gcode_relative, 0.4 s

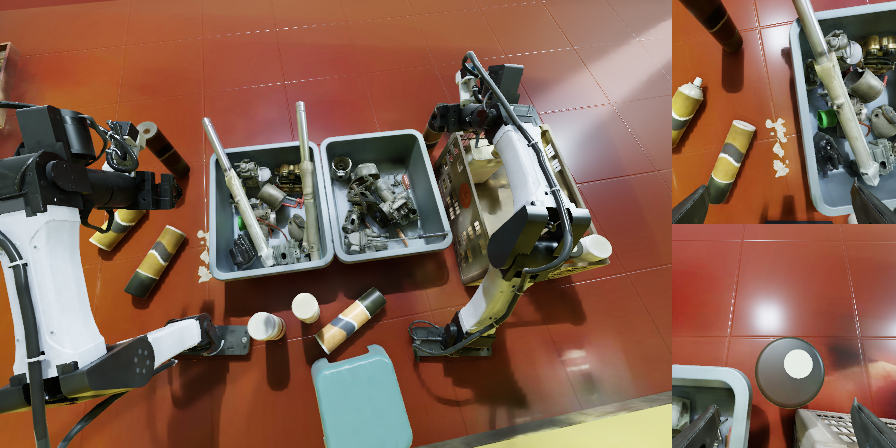R 561 -310 213, 69 13 -71, 19 -98 0, 85. L 272 357 303, 43 -1 -90, 1 -100 1, 92. Camera 6 4 818, 37 -2 -93, 1 -100 2

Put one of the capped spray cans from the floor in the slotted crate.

T1 G91 G1 X23.5 Y5.5 Z-22.7 A0.0 B-0.4 C-0.1 S85.6
